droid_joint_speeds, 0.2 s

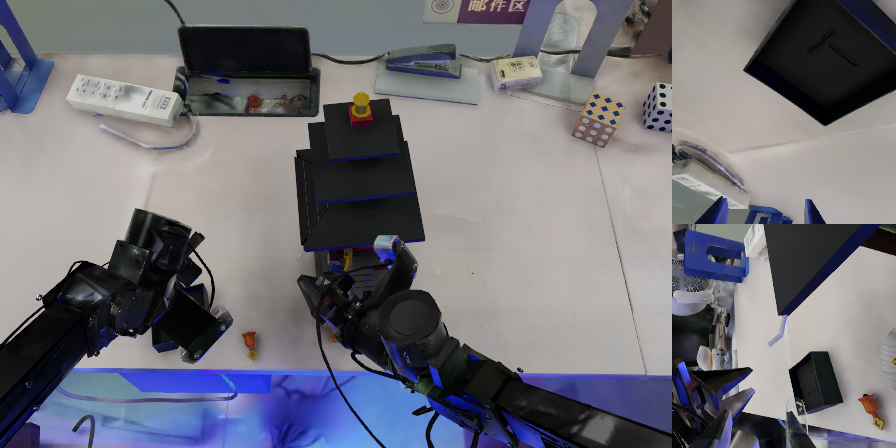R joints 52 84 45 19 4 78, 290 35 179, 64 68 -36, -9 -40 -91, 26. L joints -22 79 59 -43 -19 114, 325 232 126, 48 14 -86, -68 68 -27, 39. Camera 0 -2 862, 48 1 -88, -1 -100 -1

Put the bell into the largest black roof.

[-0.13, -0.24, -0.75, 0.98, -0.16, 0.24, 0.70, -0.38, 0.11, -0.07, 0.02, -0.05, 0.15, 0.57]
